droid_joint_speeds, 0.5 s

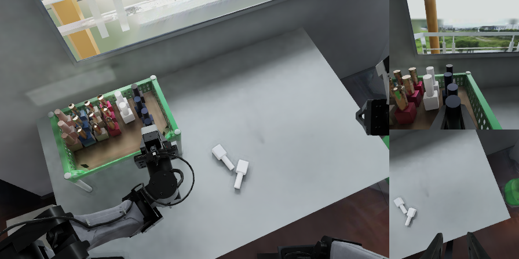R joints -14 78 100 -84 -6 -11, 283 -355 321, 48 1 -88, 0 -100 -2, 32. L joints -56 93 33 61 -70 0, 326 120 210, 97 24 2, 24 -97 0, 17. Camera 31 23 878, 39 -2 -92, -5 -100 0

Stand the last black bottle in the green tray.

[0.00, 0.00, 0.00, 0.00, 0.00, 0.00, 0.65, 0.00, 0.05, -0.02, 0.07, 0.00, 0.00, 0.99]
